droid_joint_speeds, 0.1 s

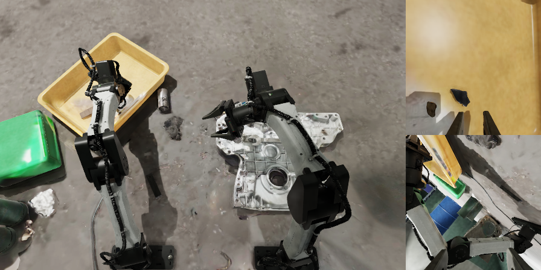R joints 14 115 101 -61 -59 61, 378 16 202, -8 86 -50, -65 -43 -63, 59. L joints 13 143 121 -32 0 -45, 607 366 50, 58 13 -81, 71 -56 42, 20. Camera 63 36 885, 38 0 -92, 1 -100 0

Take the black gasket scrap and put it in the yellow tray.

[0.00, -0.05, -0.02, -0.01, -0.03, -0.01, 0.36, -0.01, 0.01, 0.00, 0.01, -0.01, -0.01, 0.78]
